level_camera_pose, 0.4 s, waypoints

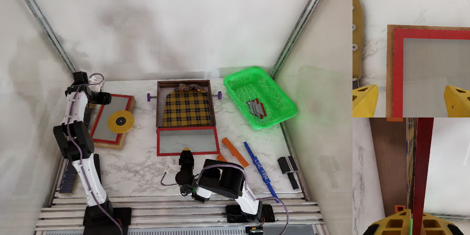R 37 909 377, 2 7 100, -2 -100 7, 2. L -400 867 652, 12 85 51, 99 -5 -14, 60. Camera 986, -1 85 52, 100 1 0
R509727344502507600498400507002 L400717413512585551599495486060

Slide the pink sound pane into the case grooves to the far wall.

R509728344502507600498400507000 L400717413512585552599495486060
